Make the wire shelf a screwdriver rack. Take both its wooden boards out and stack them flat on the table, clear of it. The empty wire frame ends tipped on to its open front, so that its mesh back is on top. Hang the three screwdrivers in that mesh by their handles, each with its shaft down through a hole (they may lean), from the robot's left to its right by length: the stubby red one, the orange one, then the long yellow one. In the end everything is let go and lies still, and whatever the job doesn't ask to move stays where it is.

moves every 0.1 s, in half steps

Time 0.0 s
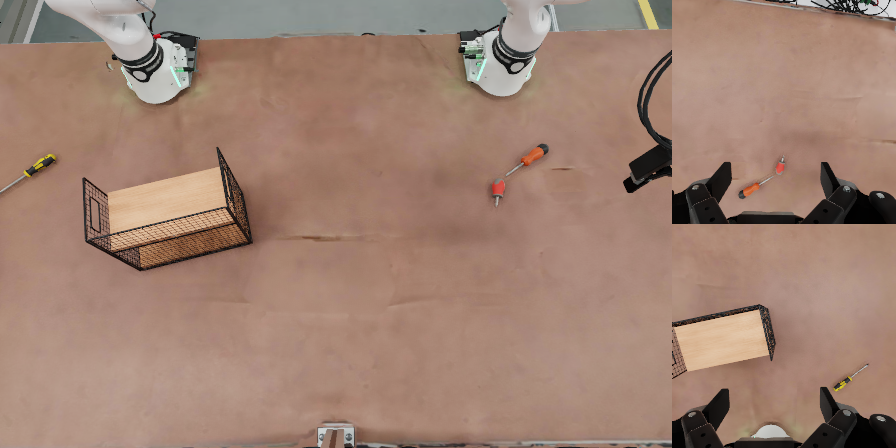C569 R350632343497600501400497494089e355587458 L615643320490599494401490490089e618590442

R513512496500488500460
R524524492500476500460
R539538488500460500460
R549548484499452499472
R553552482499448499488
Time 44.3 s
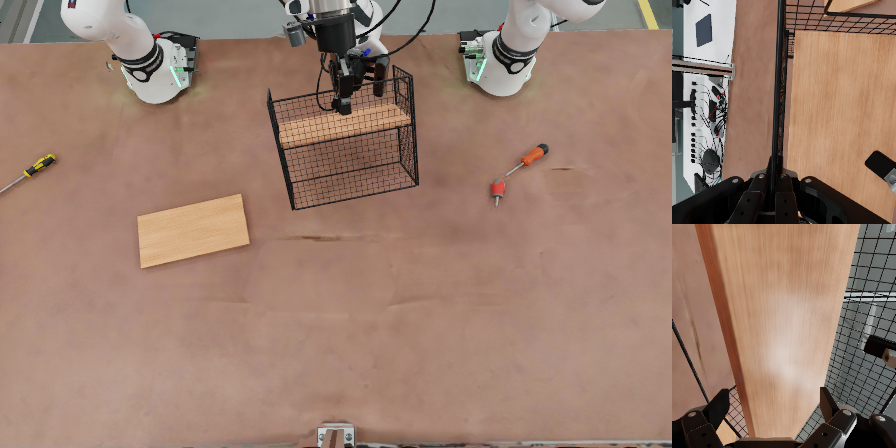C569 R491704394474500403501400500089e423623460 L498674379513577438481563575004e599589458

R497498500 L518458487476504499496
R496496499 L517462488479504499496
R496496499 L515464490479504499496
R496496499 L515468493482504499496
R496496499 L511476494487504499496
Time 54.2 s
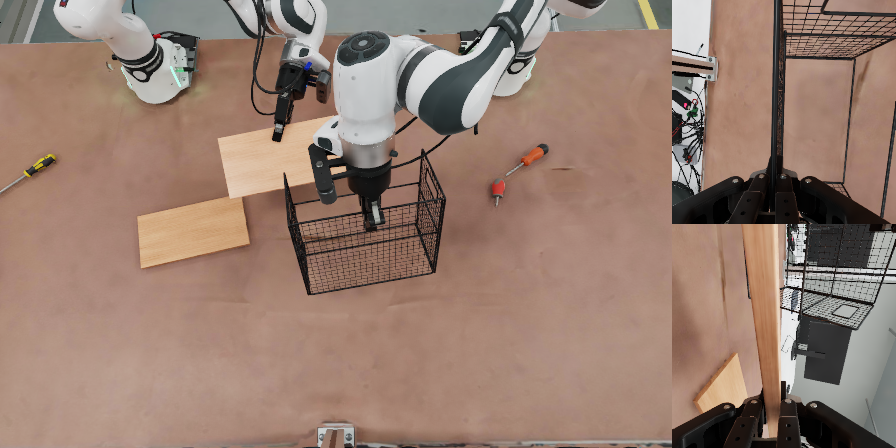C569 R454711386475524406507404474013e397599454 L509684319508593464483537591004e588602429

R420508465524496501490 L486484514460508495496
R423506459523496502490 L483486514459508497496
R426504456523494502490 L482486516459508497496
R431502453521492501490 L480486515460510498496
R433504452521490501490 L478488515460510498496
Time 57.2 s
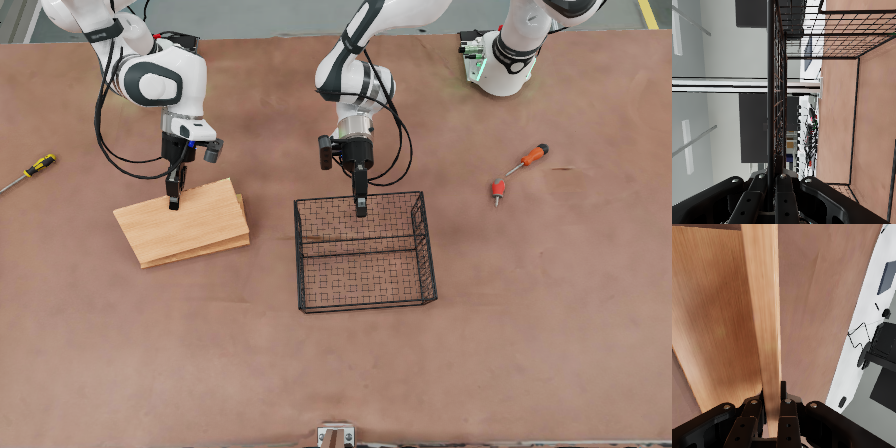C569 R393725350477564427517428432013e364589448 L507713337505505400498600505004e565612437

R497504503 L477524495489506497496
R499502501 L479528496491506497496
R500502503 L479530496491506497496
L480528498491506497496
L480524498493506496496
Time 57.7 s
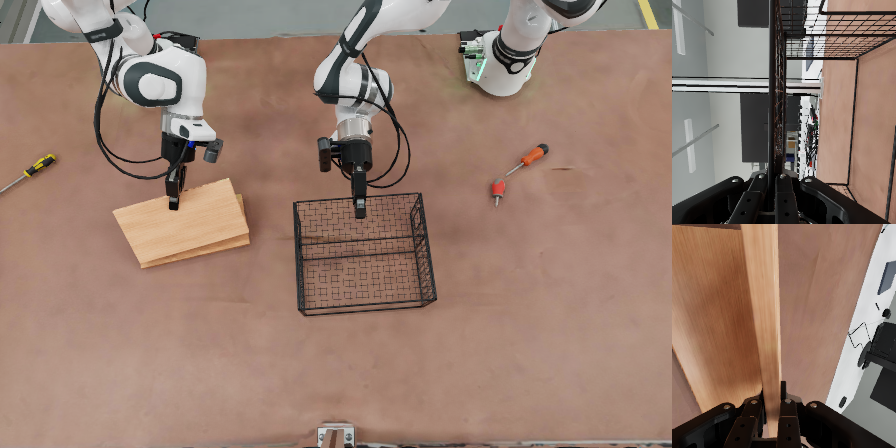C569 R393725350477564427517428432013e363589448 L506714337505503400498600503004e563614437

L482524499493506496496
L482522499493508496496
L482522499493508496496
L483520497494506497496
L486516500497504497496
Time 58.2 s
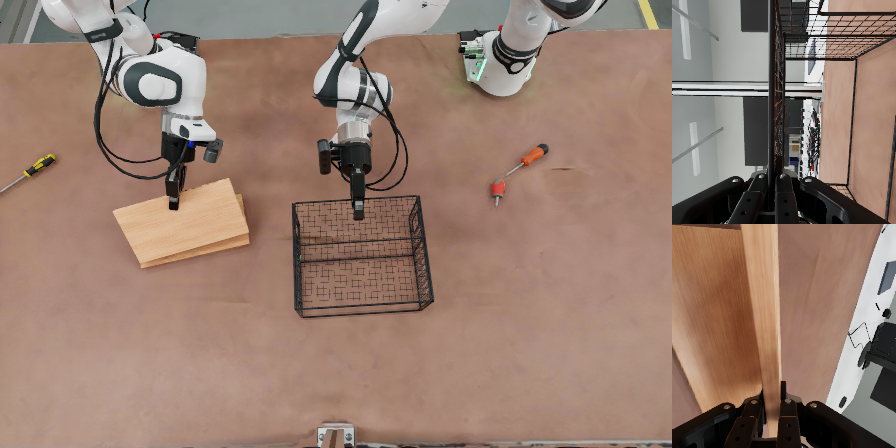C569 R393725350477564427517429432013e363589448 L505716336503500400499600500004e562616436

L489510500
L494506500
hold
L503502500
L504502501
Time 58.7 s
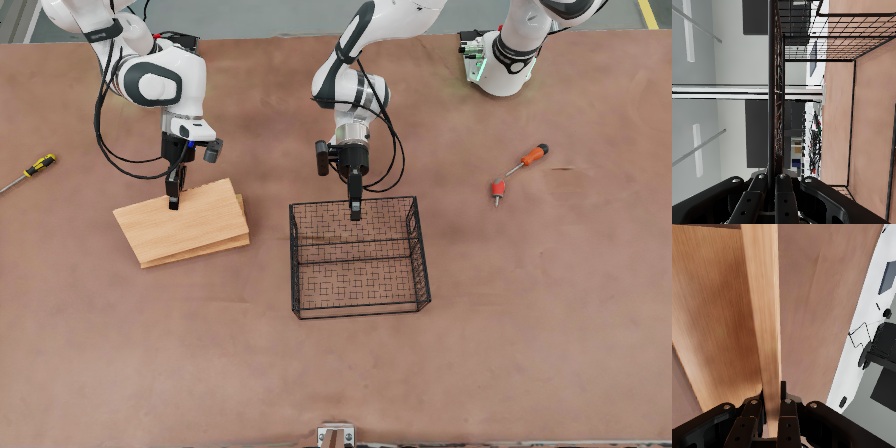C569 R393726350477564427517429432013e364589448 L503716336502499400499600499004e560618436

R501510496 L504502501503500497537
R503522491 L504502501503500497537
R504532487500502500490 L504502501503500497536
R507540481 L509508503504498499523
R508532480 L510516507506498497511
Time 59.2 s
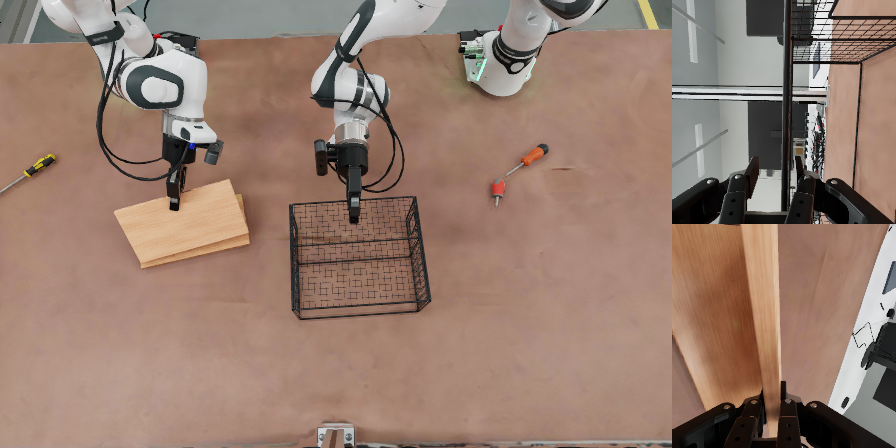C569 R392728350477565428518429431013e365589446 L503714336502498400498600498040e561617437

R510524479 L510520507506498497500
R510514481499502499514 L511520538
R510508484497502497505 L508516566
R510506487497502497505 L507510571
R507506490497502497517 L507498585
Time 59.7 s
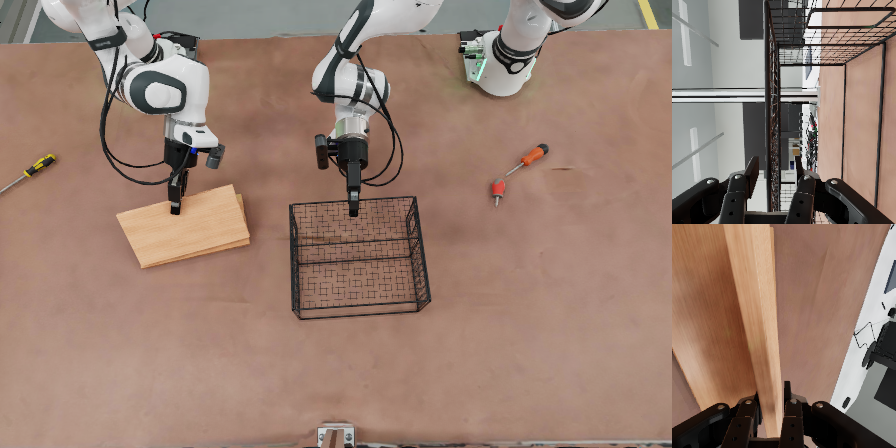C569 R393730349476565427517429431020e367590444 L502718342500501400501600501040e560617438

R505508491499500499515 L512490592
R504508496500500500518 L514488589499494501500
R499518507500500500515 L541494578508482494516
R496526518500500500509 L568498565517472488516
R491532527500500500519 L589500549522462483514
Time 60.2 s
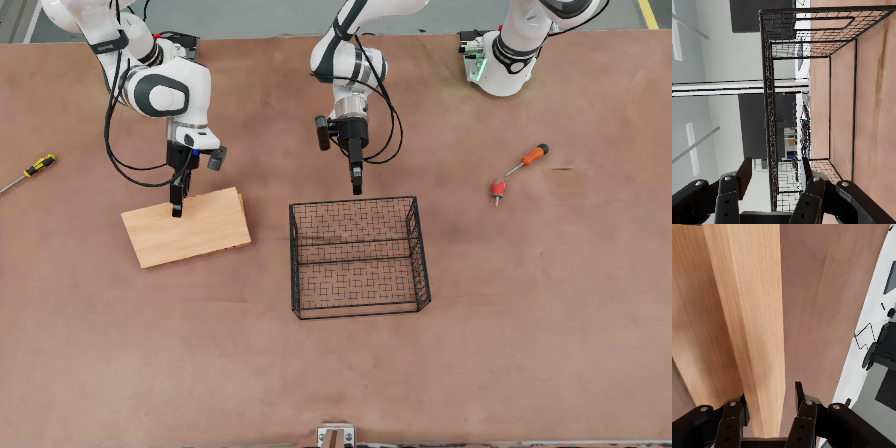C569 R393732349477565427516429432044e369591442 L507719357508506401505600506055e561614443

R486534534501500501512 L597498538524460481500
R484536537500500503513 L600502532528458480500
R482538536500500503505 L601508531529458481500
R482540533497502503507 L601512531534458482500
R484540531 L602514532535458484500
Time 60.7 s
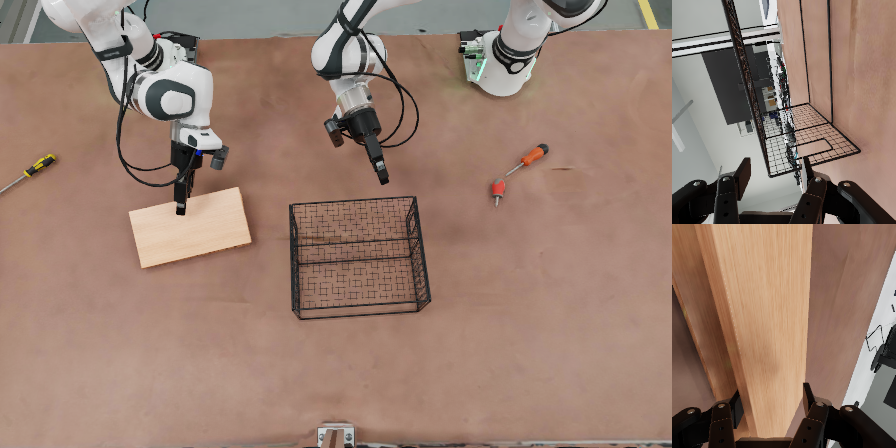C569 R392740354477566428516429431060e373593438 L524720363535519408514596525056e565609444

R484536531 L601516533538460487500
R485532533 L601516536539462488500
R486516526 L573512528528472494500
R486508531 L574510530530472495500
R484504537 L580514535534470497500
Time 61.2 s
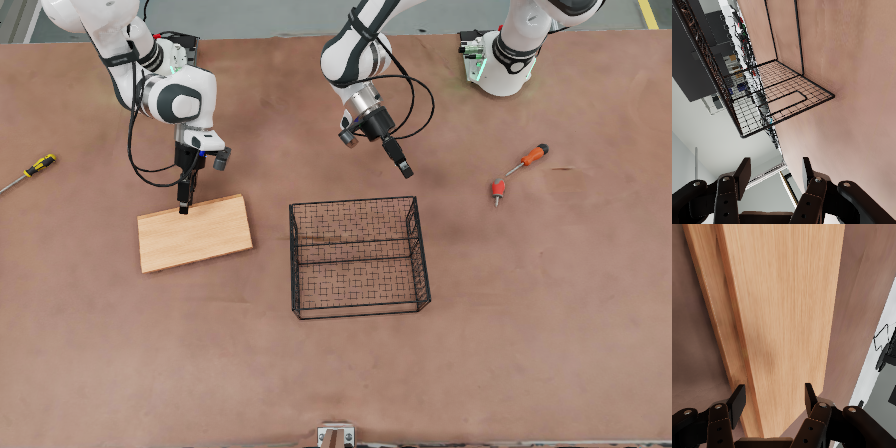C569 R392746356477565428515429431062e377595435 L538722366553531421514588544056e570606443

R484502534 L564512531527476498500
R480492550 L573512531528474499500
R477480561 L581512537534472499500
R478476557 L567510534528476499500
R478444557 L567508531528476502500
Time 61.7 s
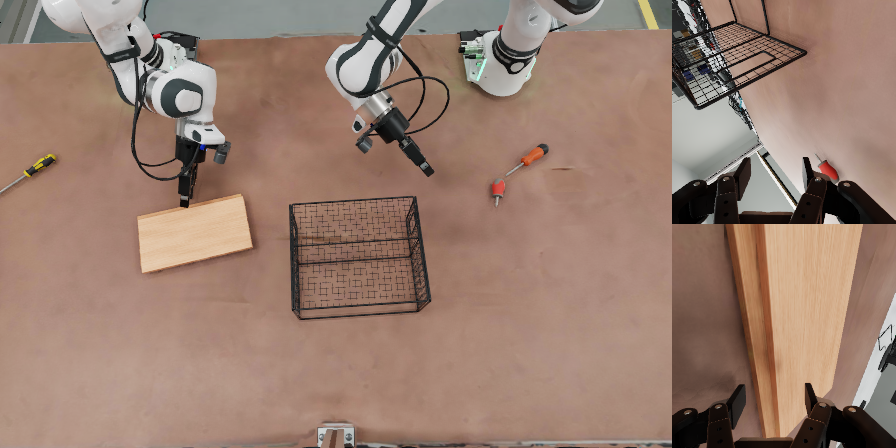C569 R390748363477566428516430431062e376594437 L552725371566543439508577563056e576602441

R477414556 L567508534528476502500
R474398556 L569510536530476504500
R473382554 L574512538530476507500
R474376553 L580512538531474508500
R474384550 L577510538528476508500
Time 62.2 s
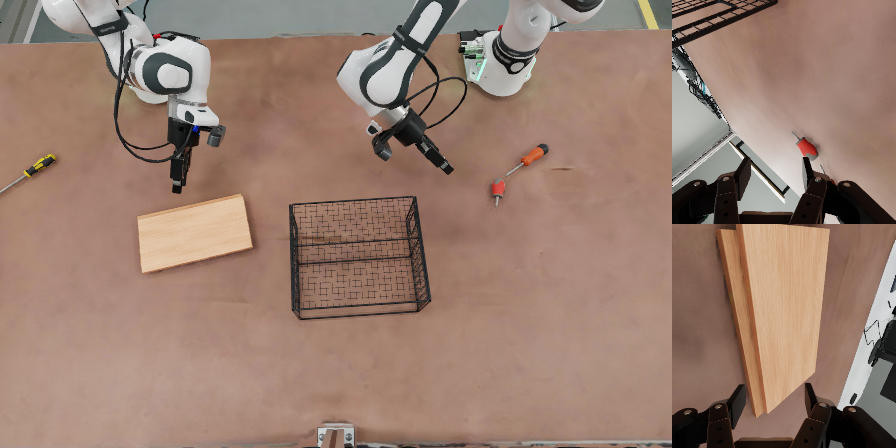C569 R390733366477564427516428432062e364588450 L565728376573553457497565576056e582599440

R477416544 L581510540531474511500
R477450541 L587510542533472512500
R478478537 L577508538529476514500
R477492533506502503500 L581508537527476515500
R479496527506502503500 L583508541529476519500
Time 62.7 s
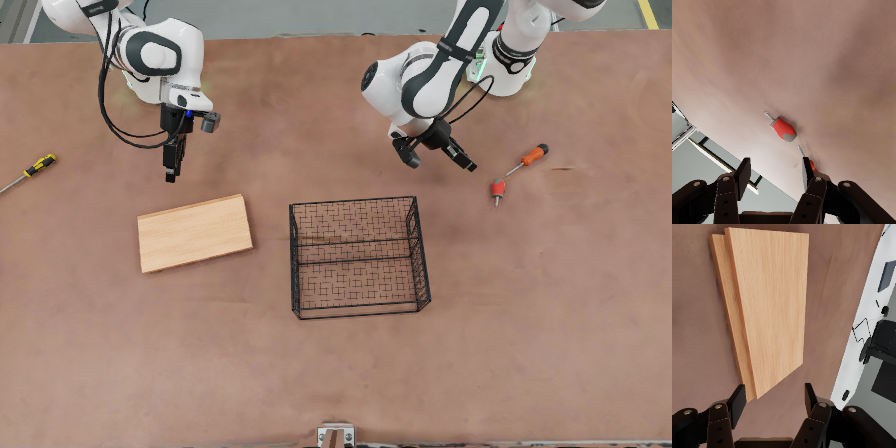C569 R389725369478563426516427434062e354587460 L580731381574563478482550585056e591595441

R481496526506502503500 L576508540526476516500
R485494521 L580508541526476519500
R489490514 L581508542526476522500
R493490507 L577508541523476522500
R497492503 L580508541522476524500
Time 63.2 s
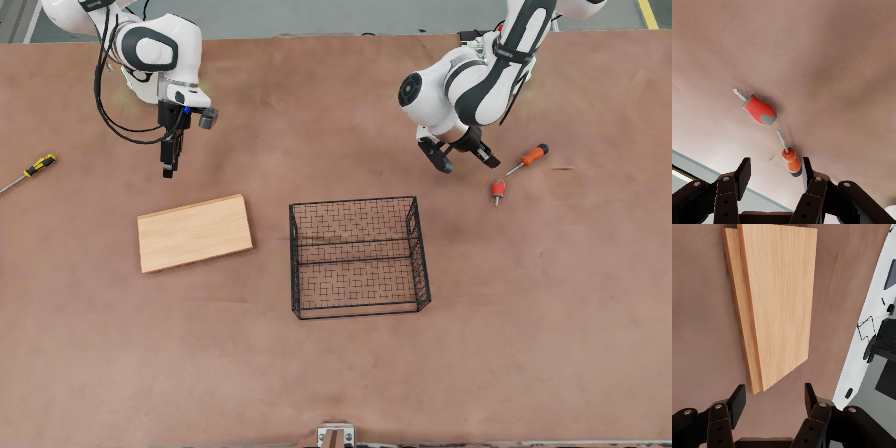C569 R387725372477564427517429432062e352587463 L594733385569572497468534588056e599592443

L581508542520476525500
L580508541519476527500
R499504496 L583508544517476528500
R500506497 L581508542516478529500
R500506497 L574506541512478528500
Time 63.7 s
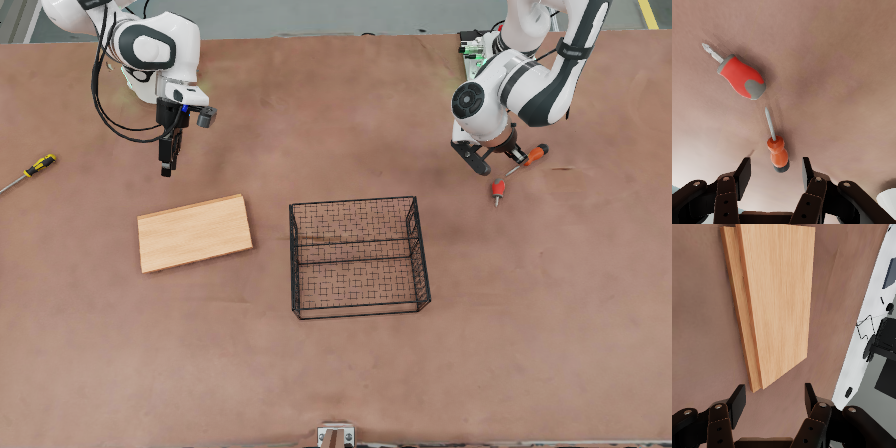C569 R387724372477564427516428432062e350587464 L612736392556581517452516586056e610589448

R503506497 L556502534508482524500
R503506497 L543500530506484520500
R503506497 L533500526505486518500
R503504497 L527500521506488517500
R503504497 L524500518505488515500
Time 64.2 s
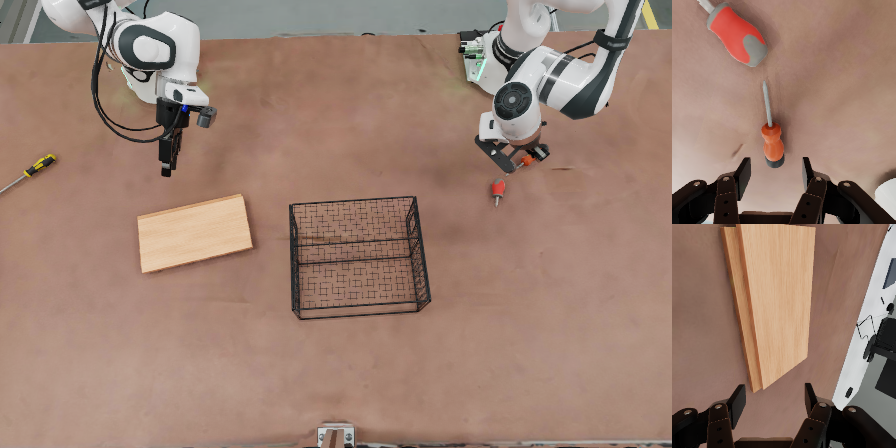C569 R387724372477564427516428432062e350587464 L621738396546585524445507583056e616587452

R503504497 L521500515503490514500
R503504497 L517498514503490511500
R503504497 L514498514502490510500
R503504497 L513498512502490510500
R503502497 L513498512502490510500
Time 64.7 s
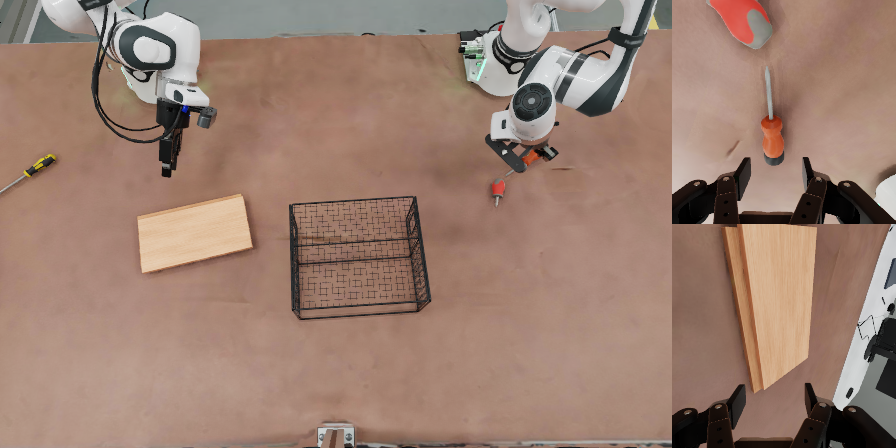C569 R387725372477565427516429432062e351587464 L625738397542587526442503581056e618587454

R503502497 L510496513502492510500
L506494508500492508500
L499494507502492507500
L497494506500494506500
L496494504500494506500
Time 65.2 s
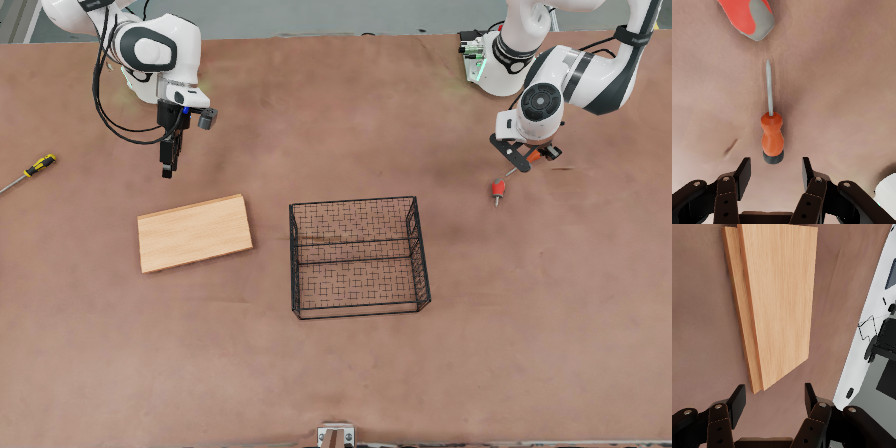C569 R387725372477565427517429432062e352587463 L627739398540588528441501581056e618587454

L497494506500494506500
L499494504500496503500
L500494503
L500496503
hold
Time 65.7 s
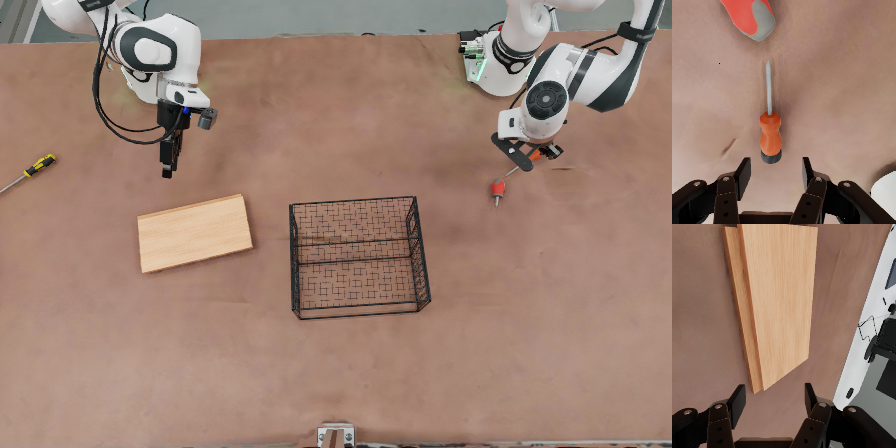C569 R387725372477565427517429432062e352587463 L626738398537589528439500579056e619587456

hold
hold
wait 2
R480502500503512497493 L517524500501504499500
R459508502506524494493 L535548498500508500500
R460508501507522496493 L534548497500506500500
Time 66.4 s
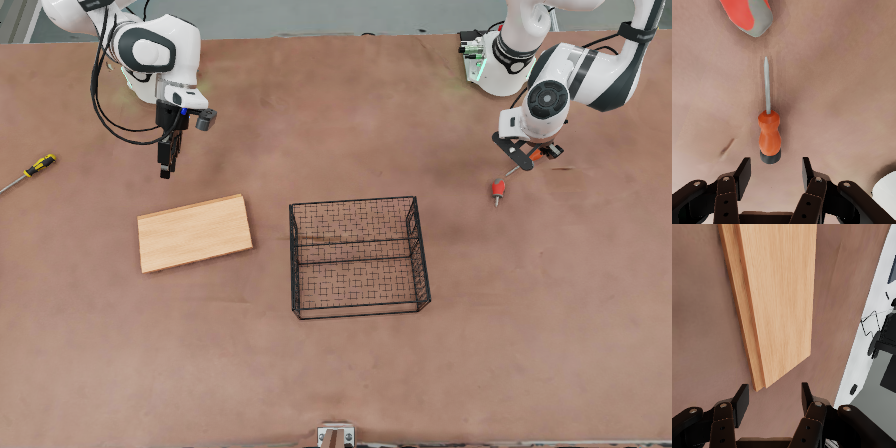C569 R385725372474565429513429430056e351587463 L628739399537589528440500580056e619587455

R443512501510532493500 L541568503
R431514503514540491500 L543580508
R417518503517546488500 L538580506500504497500
R412518502518548490500 L534576508
R411520503520550488500 L524556501500502494495
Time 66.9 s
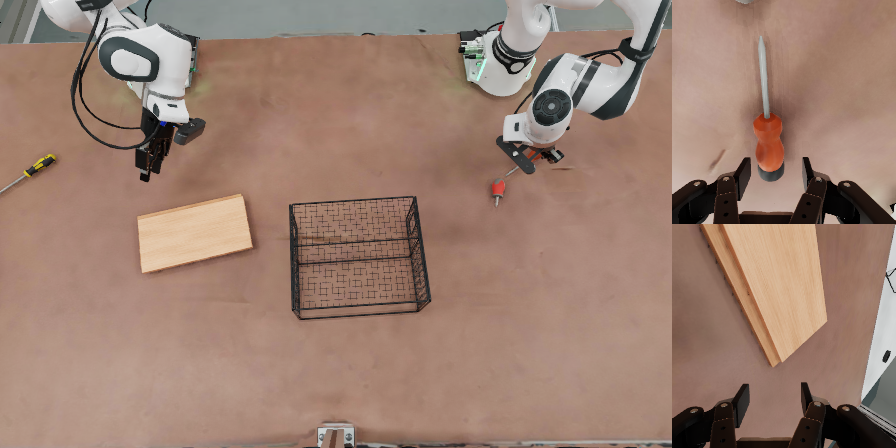C569 R373727372463571440492433426055e350587463 L633749401536589528441498581056e618589447

R414520506518550487500 L517538497498500493495
R418522507517548486500 L511524491497500494492
R418522510517548486500 L508516486496500496500
R421522513517548486500 L510512484496500496492
R422522514515548484500 L510512484496500496495
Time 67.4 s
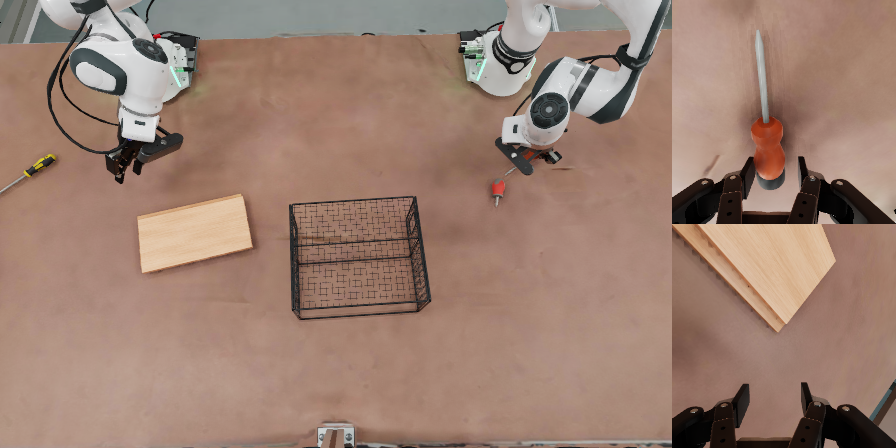C569 R356730373454580461459442429055e348587462 L634752402536589528442498581045e617590443

R425522514514548483500 L510512487497500494460
R425522517514548483500 L507512493499500496460
R427520518512548481500 L504510496500500497460
R430520518512548481500 L500508500501500499469
R430520518511548480500 L500508500501500499469
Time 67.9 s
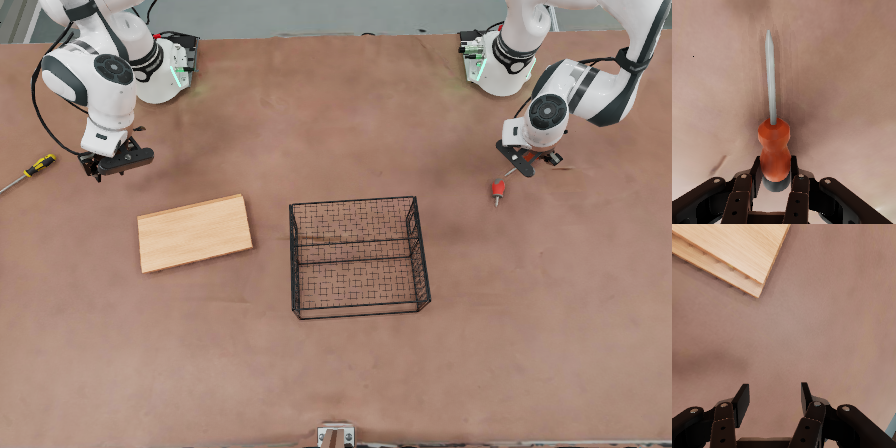C569 R343733375454587480433452444055e346587461 L635752401538589527442500581031e617590441

R430518518508548480500 L499508501501500499469
R428518520507548479500 L499508501
R428518523505548480500 L499508501
R428516523505548480500 L499508501
R431514522502548480500 L499508501
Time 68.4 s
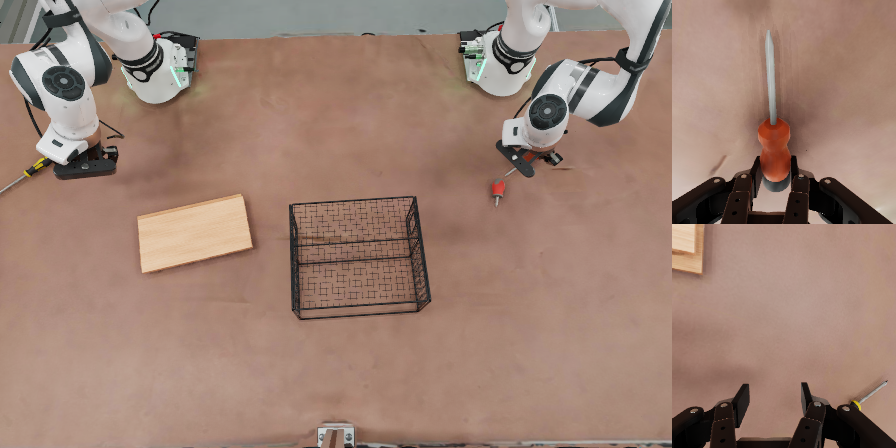C569 R329735379462592495413462469055e344587460 L635752401538589527441500581031e617590441

R431514520501546479500 L499508501
R431512522500546480500 L499508501
R430512524500546480500 L499508501
R430512524498548482500 L499508501
R430510524495548482500 L499508501
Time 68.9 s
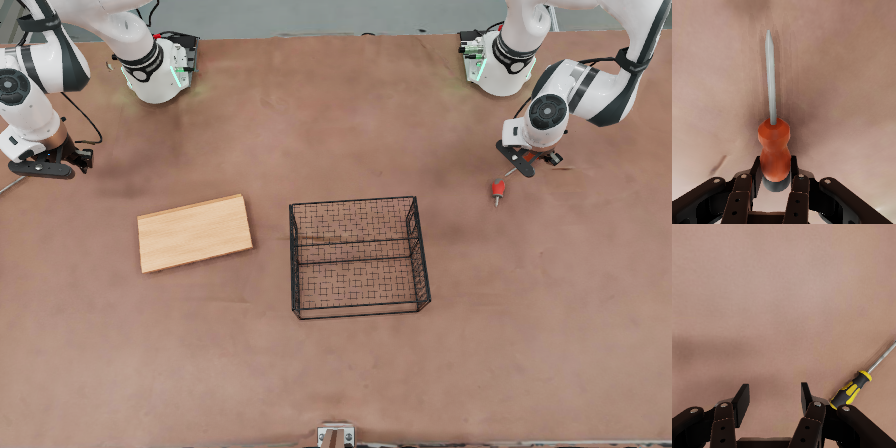C569 R315736382473596502404473499055e342588460 L635752401538589527441500581031e617590441

R428510525495546482500 L499508501
R428510528494546483500 L499508501
R427510530494546483500 L499508501
R426508534493548485500 L499508501
R424508535491548486500 L499508501
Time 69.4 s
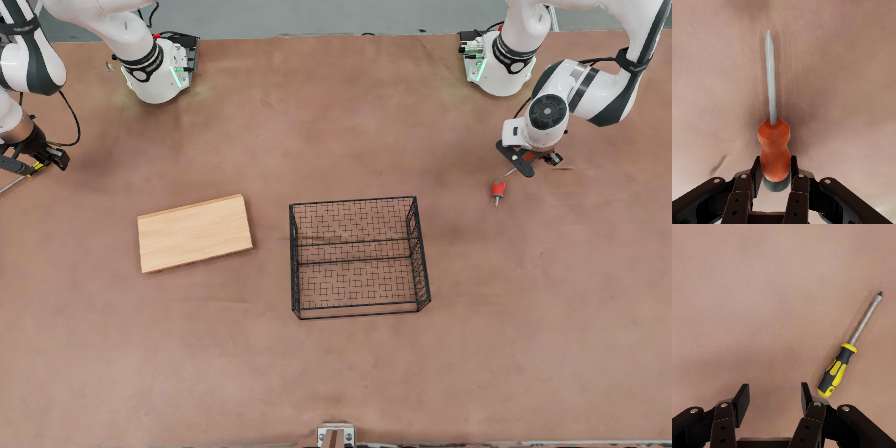C569 R301736387484599503407484532055e340588461 L635752401538589527441500581031e617590441

R421506538490546487500 L499508501
R423506540490546487500 L499508501
R447506529493532490500 L499508501
R451506528494528492500 L499508501
R458506526494526492500 L499508501
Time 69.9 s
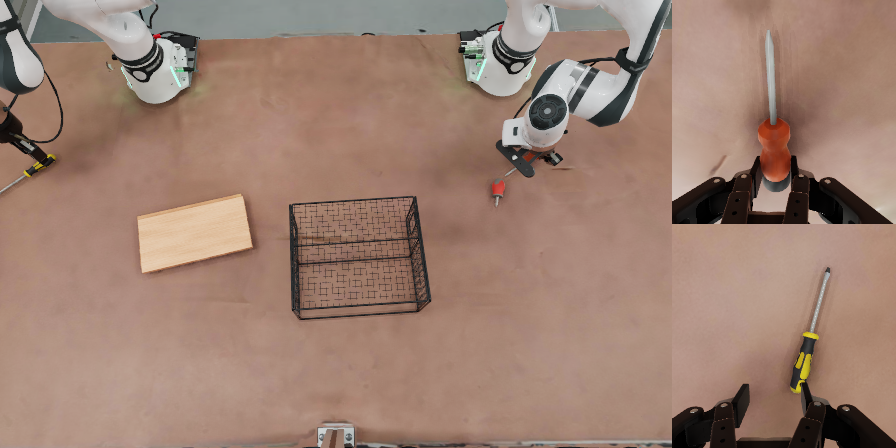C569 R288736393490600500417492556055e338588462 L635752401538589527441500581031e617590441

R458506526496526493500 L499508501
R465506522497520494500 L499508501
R471504519497516494500 L499508501
R476504516499514496500 L499508501
R478504515499512496500 L499508501
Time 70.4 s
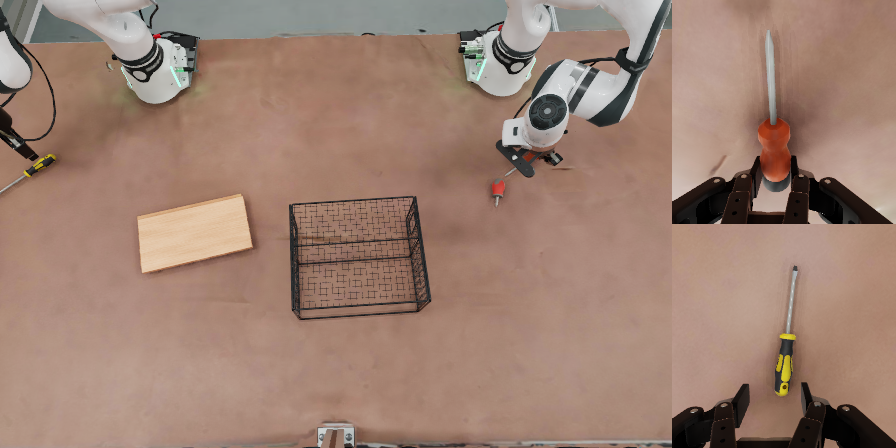C569 R282736396493600497426496567055e337589462 L635752401538589527441500581031e617590441

R480506515499510496500 L499508501
R480506515499510496500 L499508501
R482506513499510496500 L499508501
R483506512499508496500 L499508501
R486504509500506497500e494502494 L499508501
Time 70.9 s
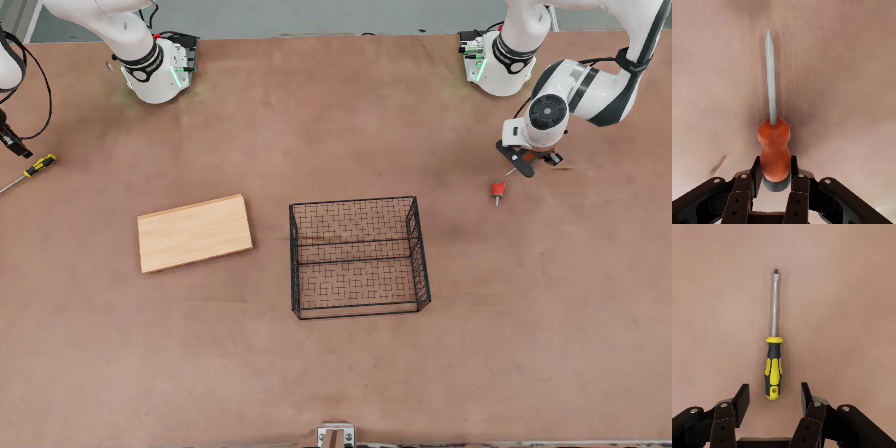C569 R278736398494600496431499572055e337589462 L635752401538589527441500581031e617590441

R492504506e496502496 L499508501
R500504500 L499508501
R506504497 L499508501
R507504496 L499508501
R506504497 L499508501
